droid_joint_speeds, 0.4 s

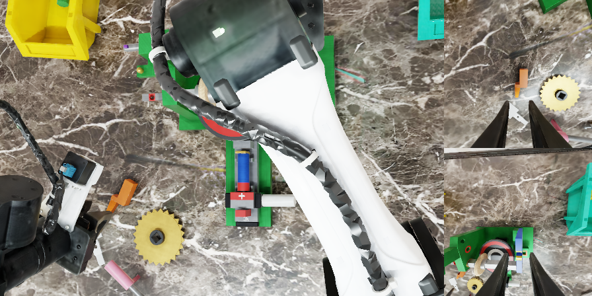R joints 27 153 178 -95 4 26, 479 -73 165, 34 9 -94, 2 -100 -9, 33. L joints -23 76 44 -41 -2 4, 249 210 61, 29 -8 -95, -43 -90 -6, 31. Camera 299 -189 692, 7 32 -95, 3 -95 -32

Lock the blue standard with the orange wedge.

[0.00, -0.01, -0.04, 0.01, 0.00, -0.01, 0.64, 0.09, 0.00, -0.01, -0.04, 0.07, 0.08, 0.66]
